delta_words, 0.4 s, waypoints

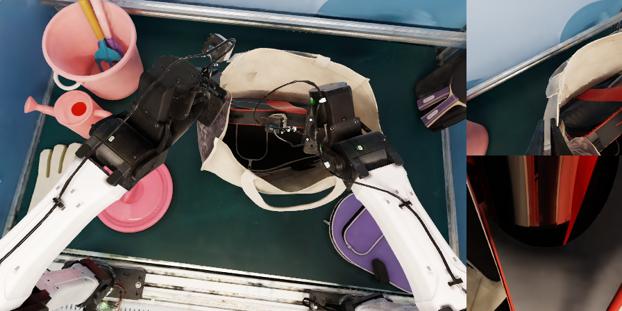R 190 633 246, 5 82 57, 8 -58 81, 42. L -30 504 282, 41 51 76, 81 17 -56, 8. Camera 803, 1 97 25, 100 -1 0

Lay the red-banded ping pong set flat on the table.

R left 11 up 33 near 7 tipaway 2 cw 1 tipleft 2 close 42 L left 8 down 6 near 2 tipnear 1 ccw 1 tipleft 2 close 8
